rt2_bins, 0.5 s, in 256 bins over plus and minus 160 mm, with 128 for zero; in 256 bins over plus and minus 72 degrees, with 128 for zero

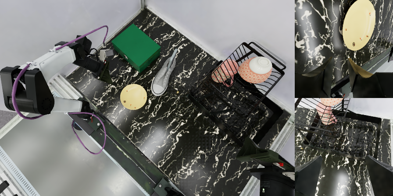R 335 -284 346, 92 19 -34, 20 -98 -2, 84. L 211 321 84, 38 -59 -72, -1 -77 63, 27. Camera 149 -5 763, 18 16 -97, 67 -74 0

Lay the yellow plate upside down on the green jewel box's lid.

0 128 128 128 128 128 128 0 129 112 115 118 140 136 176
